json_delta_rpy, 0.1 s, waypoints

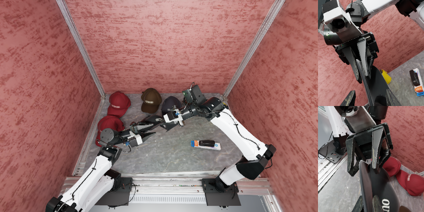R 205 35 375, -16 87 -47, 83 37 41, 8. L 178 87 359, 19 -96 18, -64 -26 -72, 37. Camera -117 60 890, 63 -1 -77, 1 -100 1

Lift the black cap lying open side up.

{"right": {"position": {"x": 7.2, "y": 2.5, "z": 5.4}, "rotation": {"roll": 1.6, "pitch": -3.7, "yaw": -1.1}, "grip": 0.00}, "left": {"position": {"x": 9.4, "y": 25.6, "z": -3.2}, "rotation": {"roll": -1.5, "pitch": 2.3, "yaw": 4.8}, "grip": 0.40}}
